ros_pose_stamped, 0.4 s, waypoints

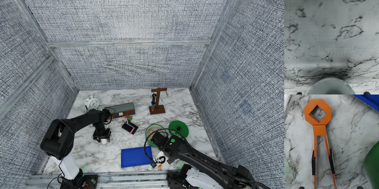R 121 -213 78, 13 -9 -99, 84 54 6, 55. L 232 204 23, -30 0 -95, -1 -100 1, 64. Camera -61 -66 846, 66 -1 -76, -3 -100 -1
right_pose: {position: {x: 0.1212, y: -0.2125, z: 0.0778}, orientation: {x: 0.478, y: 0.875, z: -0.007, w: 0.078}}
right_gripper: {position: 0.0550}
left_pose: {position: {x: 0.2321, y: 0.2036, z: 0.0228}, orientation: {x: 0.988, y: -0.008, z: -0.153, w: 0.003}}
left_gripper: {position: 0.0637}

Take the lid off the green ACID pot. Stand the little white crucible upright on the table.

right_pose: {position: {x: 0.1137, y: -0.2215, z: 0.0807}, orientation: {x: 0.468, y: 0.880, z: -0.036, w: 0.078}}
right_gripper: {position: 0.0560}
left_gripper: {position: 0.0641}
